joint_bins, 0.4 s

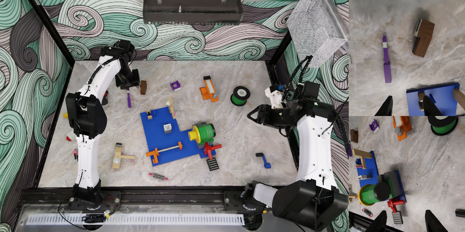R joints -19 73 69 -69 -31 -8, 270 -307 221, 42 41 -81, 0 -89 -45, 49. L joints -12 134 128 -75 3 -23, 480 187 120, 16 -9 -98, 17 -98 12, 41. Camera -90 0 890, 48 -1 -88, 0 -100 1

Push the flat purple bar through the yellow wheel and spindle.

128 128 128 128 128 128 134 130 129 117 132 125 129 109
